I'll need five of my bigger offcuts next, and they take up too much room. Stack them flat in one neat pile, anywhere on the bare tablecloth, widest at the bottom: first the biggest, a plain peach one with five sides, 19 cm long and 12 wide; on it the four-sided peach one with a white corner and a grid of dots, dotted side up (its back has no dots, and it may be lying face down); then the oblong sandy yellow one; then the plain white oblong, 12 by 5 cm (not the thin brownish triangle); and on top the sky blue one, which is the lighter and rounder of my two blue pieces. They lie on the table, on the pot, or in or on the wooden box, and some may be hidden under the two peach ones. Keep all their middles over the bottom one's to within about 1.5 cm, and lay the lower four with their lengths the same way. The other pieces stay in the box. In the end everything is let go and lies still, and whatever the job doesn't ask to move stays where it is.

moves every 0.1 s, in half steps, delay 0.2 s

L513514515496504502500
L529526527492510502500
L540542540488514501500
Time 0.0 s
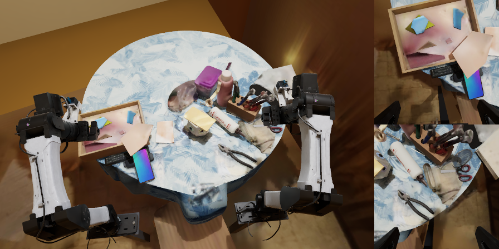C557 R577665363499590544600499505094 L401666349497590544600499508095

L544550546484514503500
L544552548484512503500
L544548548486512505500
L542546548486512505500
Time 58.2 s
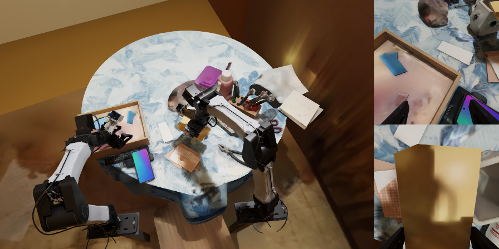C557 R503706372489599509559499581080 L425701370551563559578496437074

R465518436504506508490
R465520440506504508490
R467526448505504510490
R468530454505504510490
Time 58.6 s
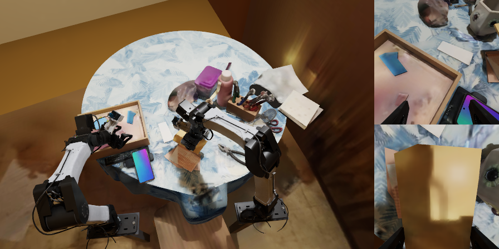C557 R499713360490599507558500582080 L425701370551563559578496437074

R475514475505506510490
R477512485505506510490
R476508491505504510490
R479514487506504508490
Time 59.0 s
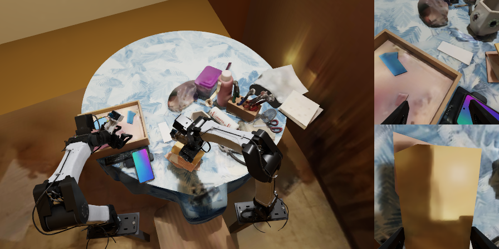C557 R496722352490599506558501582080 L425701370551563559578496437074

R483506487504502506490
R482504493504502506490
R486502499504502506490
R488504497502502506490
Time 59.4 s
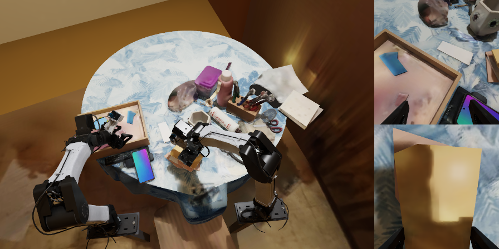C557 R495727350488599507558501582080 L425701370551563559578496437074

R490506496
R490506496
R490506496
R490510494
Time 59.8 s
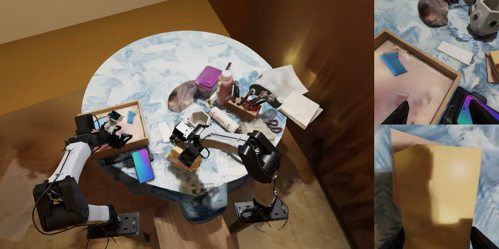C557 R495730350486599509558501582080 L425701370551563559578496437074

R492508494
R492504494
R492502494
R494500494
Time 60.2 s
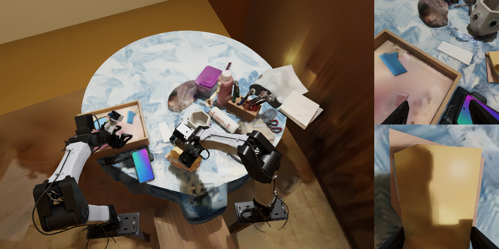C557 R495731350485598509558501582080 L425701370551563559578496437074

R494500494
R496500492
R496500492
R496500492
R496500492
R496500492
R496500494
R498500496
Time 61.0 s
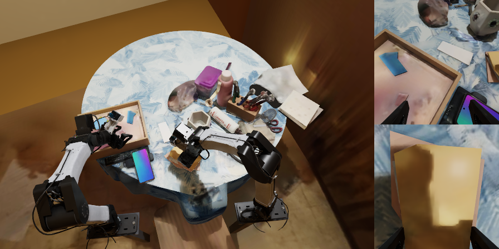C557 R494731350485598510558501581080 L425701370551563559578496437074

hold
hold
hold
hold
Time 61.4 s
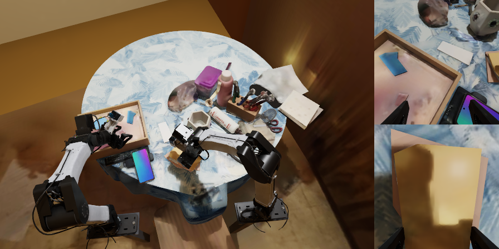C557 R494731350486599509558501581080 L425701370551563559578496437074

R496496502
R496496502
R496496502
hold
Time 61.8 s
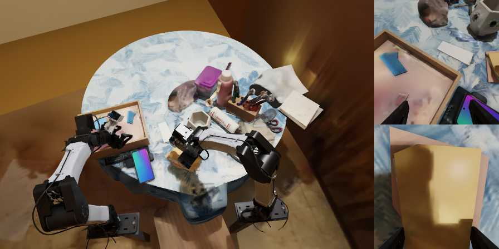C557 R494731350486599509559501581080 L425701370551563559578496437074

hold
R496502500502500502490
R496506500504500502490
R496508502506500502490
R498512502508500502490
R502512502506500502490
R504510500
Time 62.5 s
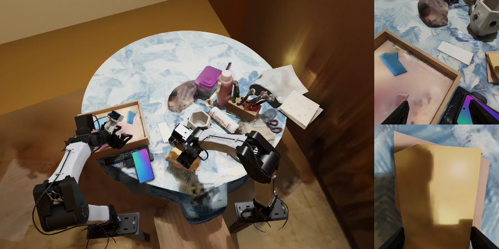C557 R493731349485598510558501581080 L425701370551563559578496437074

R504506502504502500515
R504504502504502500515
R504504502504502500514
R506504500
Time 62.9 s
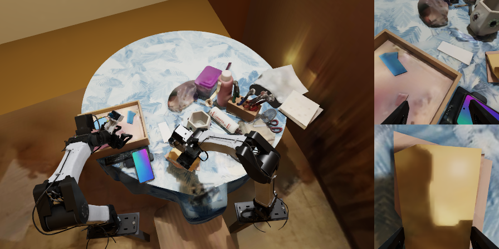C557 R493732350485598510559501581093 L425701370551563559578496437074

R508506500
R508506498
R508496498
R510486497
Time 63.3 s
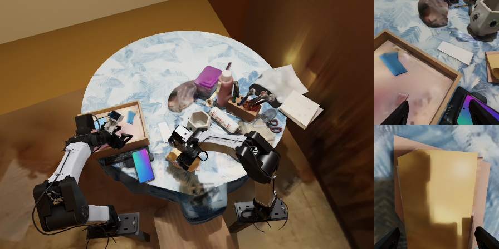C557 R492732350484598511559501581093 L425701370551563559578496437074

R504464504
R497444512
R480434533506510502500
R472442547508520504500
R471464557508528500500
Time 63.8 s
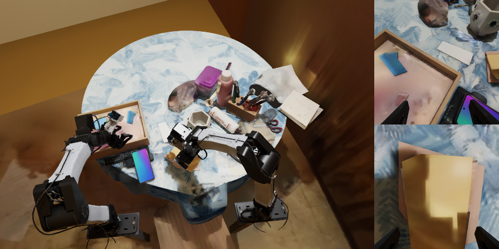C557 R490726352483598512559500581093 L425701370551563559578496437074

R473488561504534498500
R475504565504536496472
R473506567504536498472
R471506569506538500484
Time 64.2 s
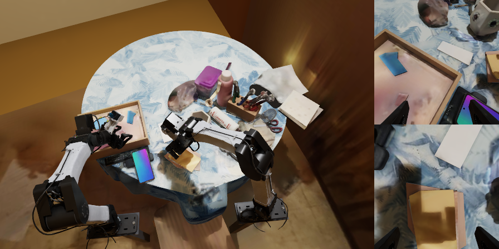C557 R481719361481596519569500572081 L425701370551563559578496437074

R468506573508538502500
R472514575508540500500
R474518575508538500500
R489518556504530498500
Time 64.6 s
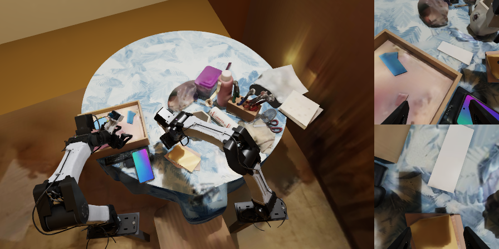C557 R473719370481595524578500562065 L425701370551563559578496437074

R498520550504528498500
R500520546504526498500
R496520550506526498500
R500520544504522498500
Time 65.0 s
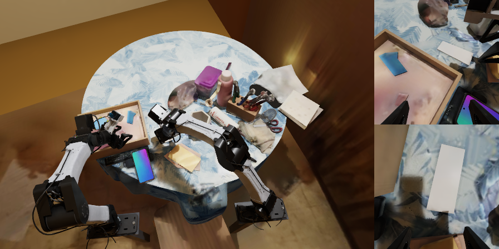C557 R467721378483594529586500550065 L425701370551563559578496437074

R506524536504520496500
R510524531504518496500
R511522529504516496500
R511522529504514496500
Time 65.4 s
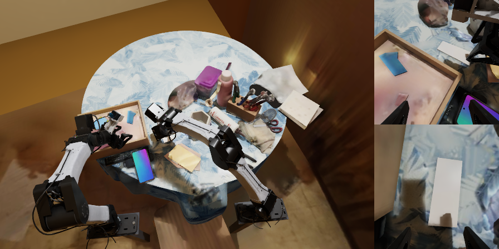C557 R464724382484594532590501543065 L425701370551563559578496437074

R509520528504514498500
R509520528504512498500
R507522528506512498500
R509518526506510498500
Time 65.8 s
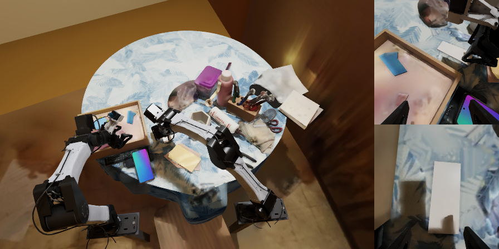C557 R463726383485593533592501539065 L425701370551563559578496437074

R511514525506510498500
R509508522504508498500
R509506522504506498500
R509508520504504498500
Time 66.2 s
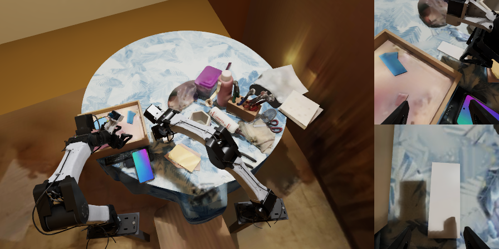C557 R463727384486593533593500537065 L425701370551563559578496437074

R515510517504504496500
R515512517502504496500
R515512517502504496500
R515510517502504496500
R515510517502504496500
R515512517502504496500
R515512517502504496500
R515512517502504496500
R515510517502504496500
R515510517502504496500
R513510515502504496500
R511510513502504496500
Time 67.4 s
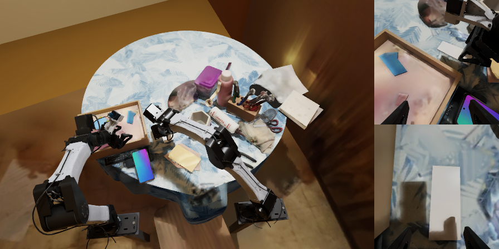C557 R463727385486593534593501537065 L425701370551563559578496437074

R509510510
R509510510
R509508510
R509506510
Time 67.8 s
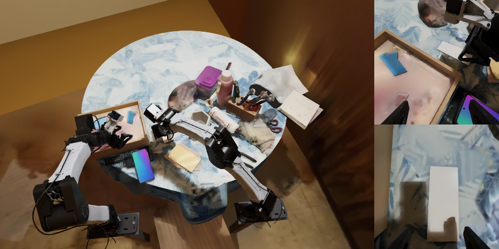C557 R463727385486593534593501536065 L425701370551563559578496437074

R507506510
R507504510
R508504508
R508504508
R508504508
R509516510500502506500
R511526513498502510500
R513530513497502514500
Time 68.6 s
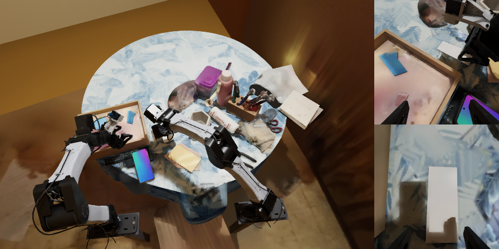C557 R463728386487593535593500536065 L425701370551563559578496437074

R503510512499500516500
R489490513503500518500
R488486509503498516500
R492488506503498512500
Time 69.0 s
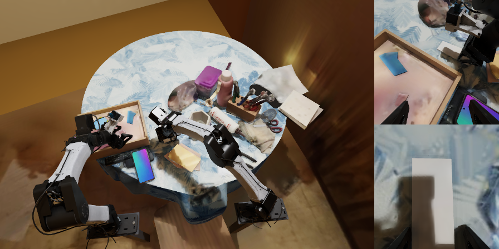C557 R466736387486594532594503534065 L425701370551563559578496437074

R496494502502498510500
R498500502500498508500
R500502500500498506500
hold
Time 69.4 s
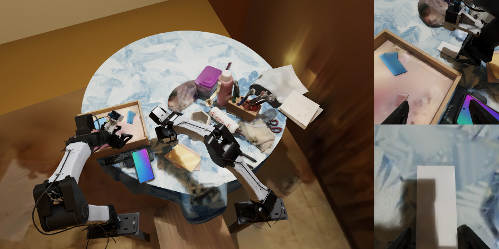C557 R465736388483593534594505534065 L425701370551563559578496437074

R502504498
R504504496
R504504496
R504504496
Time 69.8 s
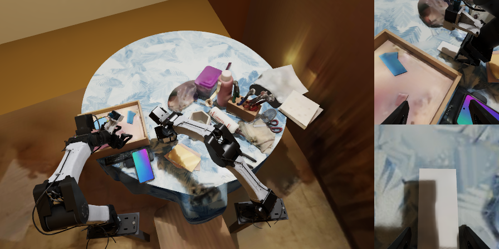C557 R464735388482592535594506534065 L425701370551563559578496437074

R506504496
R504504496
R506504496
R506504496
R506504496
R506504496
R506504496
R506504496
R504504496
R504504496
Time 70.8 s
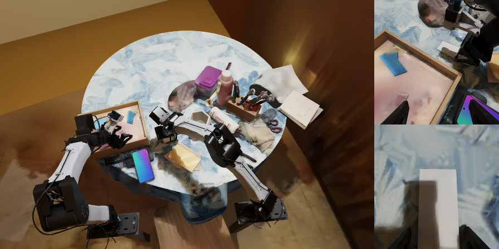C557 R464735388480592535594507535065 L425701370551563559578496437074

R504504496
R504504496
R504504496
R504504496498500498460
R504504498498500498460
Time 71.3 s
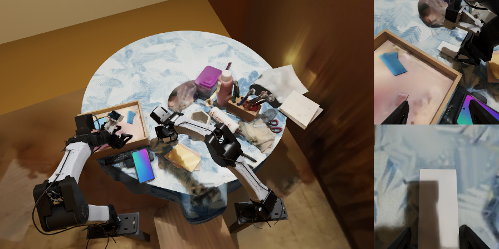C557 R464735388480592534594508535065 L425701370551563559578496437074

R500480496498500498460
R498458492498498498473
R507434484498498496484
R509416478
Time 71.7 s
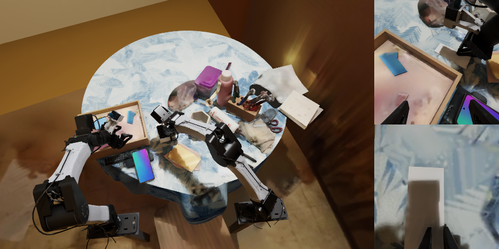C557 R465735388480592532594509534000 L425701370551563559578496437074

R520410463506488498500
R526402451510478500500
R537412440514468501500
R531428441516464503500
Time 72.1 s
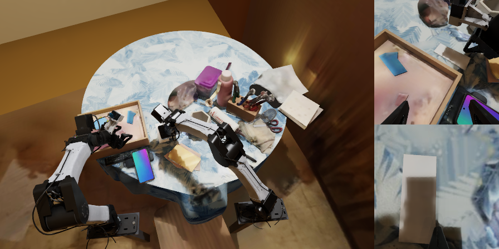C557 R471730383483594529593506537000 L425701370551563559578496437074

R525450439516460503500
R519462439516458505500
R515468439516456505500
R515468439516456507500
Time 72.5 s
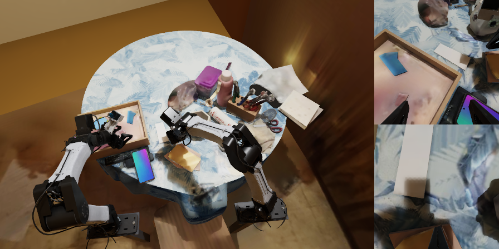C557 R481725372481594527586503551000 L425701370551563559578496437074

R511468442518456507500
R511472444518458507500
R498472464516468507500
R495476470516470507500
